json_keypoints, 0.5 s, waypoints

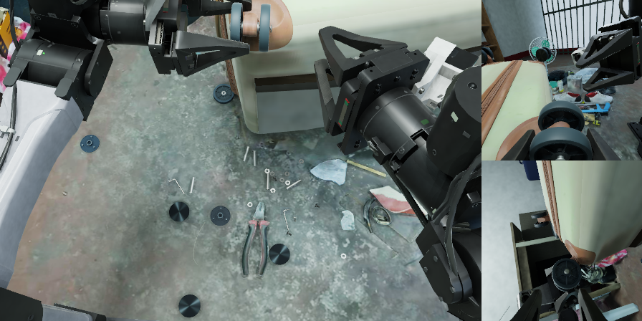R 313 -89 544, 83 50 -23, -26 -2 -97, 40. L 356 6 524, 0 -100 -2, -99 0 -11, 52. Camera 57 -16 913, 34 2 -94, 6 -100 0
{"right": {"points": [212.6, -149.7, 571.7, 320.2, -88.8, 572.8, 305.0, -90.0, 515.2]}, "left": {"points": [355.5, 125.8, 526.2, 320.5, 5.7, 520.1, 391.8, 5.9, 528.2]}}

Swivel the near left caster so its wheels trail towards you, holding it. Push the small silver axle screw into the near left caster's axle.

{"right": {"points": [212.9, -155.1, 567.4, 324.5, -101.7, 564.4, 307.7, -103.5, 506.8]}, "left": {"points": [356.5, 128.1, 526.3, 325.7, 7.8, 520.5, 390.5, 8.5, 527.8]}}
